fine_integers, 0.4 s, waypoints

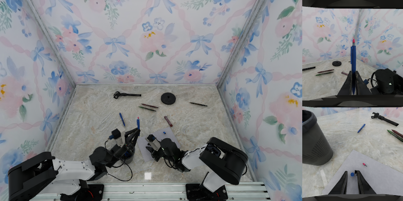R 222 -19 43, 50 70 -51, 81 -59 0, 23. L 214 35 243, 70 -68 23, -72 -67 19, 9. Camera -126 -18 888, 63 -1 -78, -1 -100 1
22222,-1949,4298,-21381,-10849,-12133,2327,21448,3509,24320,15306,-4506,17784,885

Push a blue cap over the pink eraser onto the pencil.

22201,-1840,2029,-21406,-10886,-12096,2446,21455,3500,24337,15320,-4503,17782,0
